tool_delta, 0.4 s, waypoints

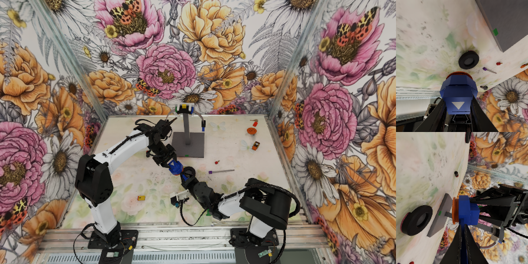R -72 766 378, -60 20 77, -31 -95 0, 7. L -124 751 428, 40 91 -11, 73 -24 64, 38. Camera 887, 0 77 64, 100 0 0

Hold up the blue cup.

R504501494499501502493 L530499493498528496462
